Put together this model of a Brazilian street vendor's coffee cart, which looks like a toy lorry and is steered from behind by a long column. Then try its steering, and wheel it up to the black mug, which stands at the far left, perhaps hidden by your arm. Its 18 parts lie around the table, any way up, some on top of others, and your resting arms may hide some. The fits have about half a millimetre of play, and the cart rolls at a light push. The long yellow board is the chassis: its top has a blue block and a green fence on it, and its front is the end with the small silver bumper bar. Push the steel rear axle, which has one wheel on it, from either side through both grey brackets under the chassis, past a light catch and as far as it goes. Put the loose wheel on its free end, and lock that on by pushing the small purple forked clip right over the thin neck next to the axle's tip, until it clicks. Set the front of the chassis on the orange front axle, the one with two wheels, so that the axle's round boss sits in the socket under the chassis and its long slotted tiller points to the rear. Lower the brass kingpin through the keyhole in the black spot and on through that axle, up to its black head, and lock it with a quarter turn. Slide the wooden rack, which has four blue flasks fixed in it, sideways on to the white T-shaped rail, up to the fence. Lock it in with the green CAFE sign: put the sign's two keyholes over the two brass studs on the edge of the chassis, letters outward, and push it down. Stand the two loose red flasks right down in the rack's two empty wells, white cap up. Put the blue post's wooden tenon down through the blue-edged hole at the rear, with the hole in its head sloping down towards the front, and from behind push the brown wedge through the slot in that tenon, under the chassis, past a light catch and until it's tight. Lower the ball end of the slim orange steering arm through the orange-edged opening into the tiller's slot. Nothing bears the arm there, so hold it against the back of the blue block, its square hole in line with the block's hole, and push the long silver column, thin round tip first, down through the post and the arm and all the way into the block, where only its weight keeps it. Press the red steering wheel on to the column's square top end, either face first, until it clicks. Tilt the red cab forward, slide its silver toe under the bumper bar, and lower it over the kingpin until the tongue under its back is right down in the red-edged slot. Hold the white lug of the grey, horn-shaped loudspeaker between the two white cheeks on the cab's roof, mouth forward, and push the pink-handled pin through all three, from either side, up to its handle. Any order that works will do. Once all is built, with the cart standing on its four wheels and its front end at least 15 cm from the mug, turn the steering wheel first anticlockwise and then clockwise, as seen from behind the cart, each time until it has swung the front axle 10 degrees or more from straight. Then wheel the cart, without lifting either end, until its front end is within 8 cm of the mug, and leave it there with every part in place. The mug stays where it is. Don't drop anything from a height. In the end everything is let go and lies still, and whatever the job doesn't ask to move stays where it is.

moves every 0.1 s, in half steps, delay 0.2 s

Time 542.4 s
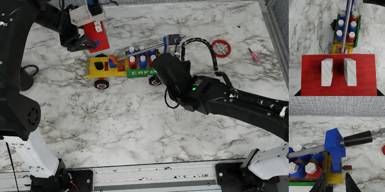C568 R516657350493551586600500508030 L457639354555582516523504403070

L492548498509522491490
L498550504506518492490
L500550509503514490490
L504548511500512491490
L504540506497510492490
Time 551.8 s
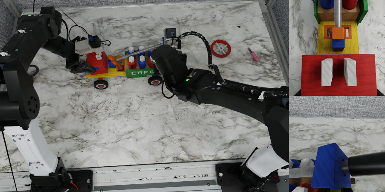C568 R515662359493550586600500508016 L451673354560580505507500400070

L487502496
L490502497
L493502496
L496502496
L495502497
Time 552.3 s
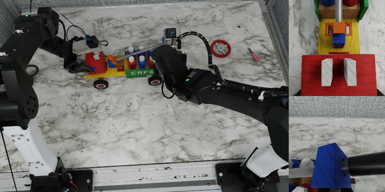C568 R515662359493550586600500508016 L449673354561579505507501400070

L495502497
L495502497
L495502497
L495502497
L495502497
L495502497
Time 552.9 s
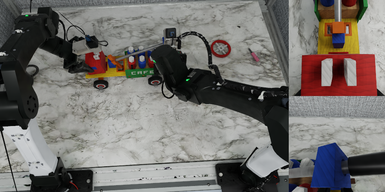C568 R515662359493550586600500508016 L449673354561579505507501400070

L496502498
L497502496
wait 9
L500500500
L502498501
L503500499500500504490
L504500500499500506490
L504500500501500507490
